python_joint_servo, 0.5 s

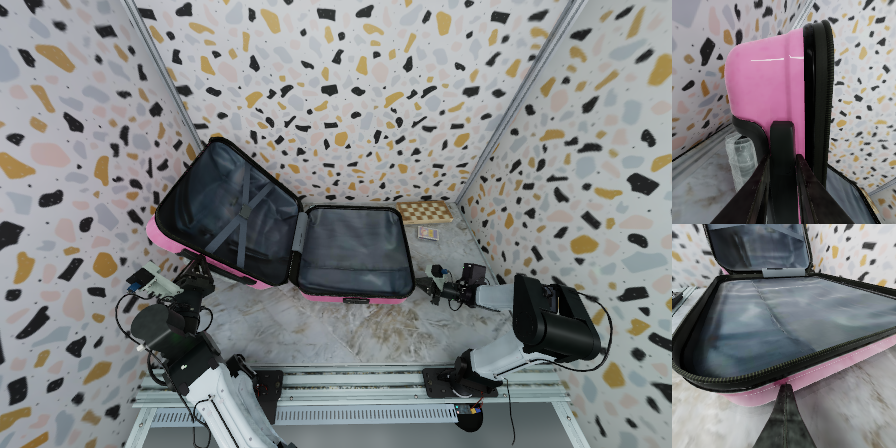R joints -17 95 27 6 -70 -61, 289 -230 70, 43 86 -29, 90 -44 1, 0. L joints 46 24 25 0 36 -36, 233 404 307, 99 17 2, 12 -80 58, 26. Camera -58 63 802, 64 -2 -77, -1 -100 1
right.servo_j([-0.304, 1.667, 0.477, 0.107, -1.230, -1.068])
right.gripper.move(0.000)
left.servo_j([0.812, 0.420, 0.442, 0.007, 0.627, -0.634])
left.gripper.move(0.026)

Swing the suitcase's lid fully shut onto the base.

right.servo_j([-0.277, 1.683, 0.477, 0.081, -1.294, -1.070])
right.gripper.move(0.001)
left.servo_j([0.103, 0.338, 0.621, -0.168, 0.131, -0.245])
left.gripper.move(0.000)
